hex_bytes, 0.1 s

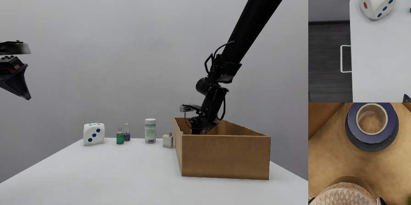R 165 139 472, -26 92 29, 76 1 65, 50. L -342 -11 299, 7 71 70, 100 0 -9, 78. Camera 194, 0 3 100, 100 1 0

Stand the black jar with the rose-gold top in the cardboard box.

7DC7FB84E800800800EB88008008008008008000BB
